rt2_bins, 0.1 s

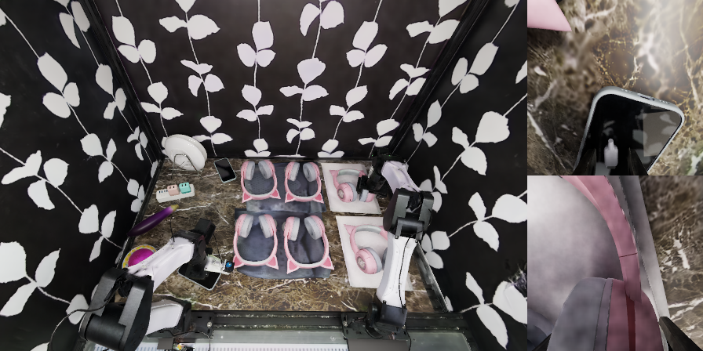R 493 -415 52, 15 -10 -98, -33 -94 5, 69. L 166 260 27, 0 1 -100, -99 12 0, 30. Camera -109 58 897, 64 -1 -77, 0 -100 2

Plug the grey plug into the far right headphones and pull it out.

0 128 129 128 128 128 128 60 128 128 128 128 128 128 173
